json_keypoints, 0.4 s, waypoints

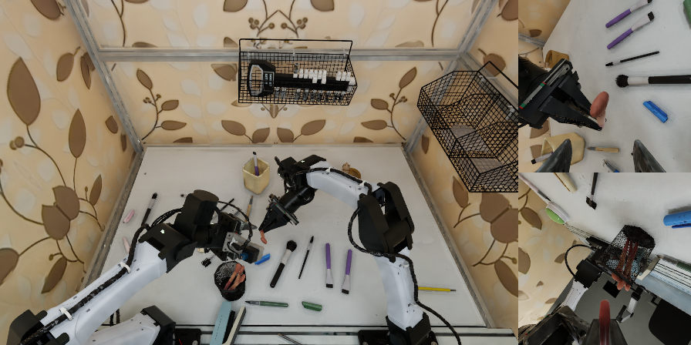R 265 43 145, -52 71 -47, -44 -70 -56, 8. L 213 79 196, 31 -73 -61, -68 28 -68, 51. Camera -141 44 857, 66 1 -75, 1 -100 -1
{"right": {"points": [327.0, -42.5, 201.3, 271.1, 52.9, 152.5, 258.5, 33.1, 136.5]}, "left": {"points": [175.5, 166.4, 269.2, 188.9, 88.7, 172.1, 236.8, 68.8, 220.4]}}

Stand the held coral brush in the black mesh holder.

{"right": {"points": [327.0, -42.5, 201.3, 269.2, 50.0, 150.1, 260.3, 36.1, 138.9]}, "left": {"points": [184.2, 134.9, 255.3, 200.5, 55.8, 159.5, 248.3, 37.4, 209.8]}}
